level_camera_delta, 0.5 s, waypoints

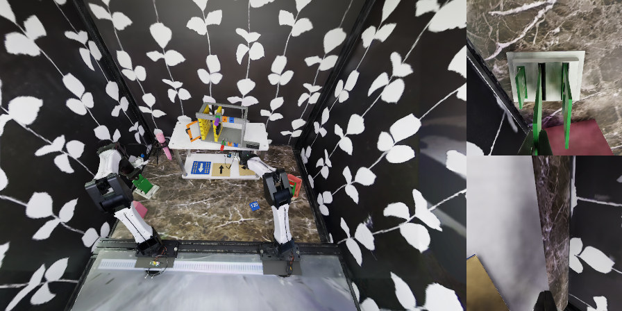R 97 806 668, 9 68 73, 12 -73 67, 0. L -540 775 465, 1 100 3, 90 1 -43, 3. Camera 908, 2 77 64, 100 -2 0

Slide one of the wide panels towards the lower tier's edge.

R505533488498503498500 L501504499500499500497
